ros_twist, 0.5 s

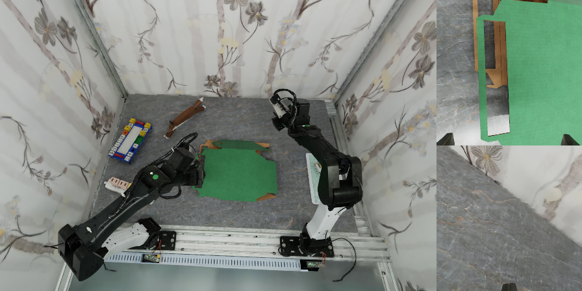R 528 -198 161, 78 31 -54, 53 -79 30, 0. L 216 140 168, 45 -31 -84, -9 -95 30, 81. Camera -122 33 974, 50 2 -86, 4 -100 0

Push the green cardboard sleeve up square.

right_twist: {linear: {x: 0.027, y: 0.057, z: -0.016}, angular: {x: -0.13, y: 0.15, z: 0.26}}
right_gripper: {position: 0.000}
left_twist: {linear: {x: -0.077, y: -0.075, z: 0.001}, angular: {x: 0.11, y: 0.22, z: -0.16}}
left_gripper: {position: 0.080}
